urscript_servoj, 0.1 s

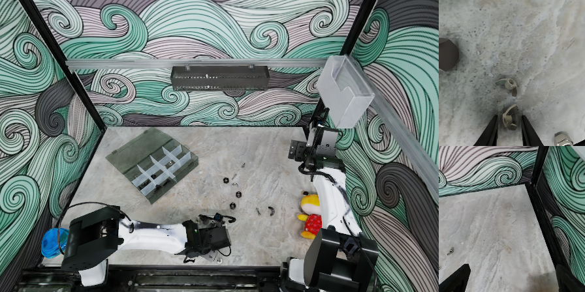R joints -14 78 66 -27 -3 -2, 400 -400 245, 76 -15 -64, -20 -98 0, 92. L joints -75 109 61 -31 -13 -46, 125 -36 15, 26 -15 -95, -48 -88 0, 25. Camera -109 -85 866, 64 1 -76, 1 -100 -1
servoj([-0.2503, 1.3664, 1.1486, -0.4665, -0.0439, -0.0317]) # right
rq_move(0) # right
servoj([-1.3166, 1.8939, 1.0708, -0.5478, -0.2242, -0.8021]) # left
rq_move(185) # left

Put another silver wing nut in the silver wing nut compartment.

servoj([-1.3166, 1.8939, 1.0708, -0.5469, -0.2242, -0.8001]) # left
rq_move(198) # left
